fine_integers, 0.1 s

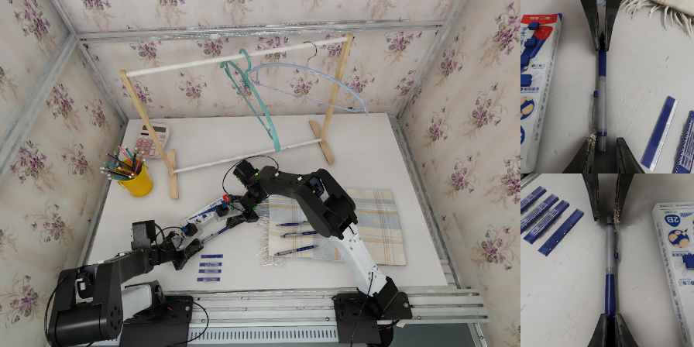R 257 110 14, -41 62 -67, 84 55 -1, 8. L 189 209 14, 40 -67 -63, -84 -53 2, 21. Camera -129 -7 923, 54 1 -84, -1 -100 -2
25684,10974,1381,-11292,-20707,-4875,835,18870,20934,1443,21928,-11912,10343,2102

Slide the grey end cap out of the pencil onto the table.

25729,10682,1194,-11468,-20758,-4775,0,19185,21028,1566,21913,-12056,10398,1668
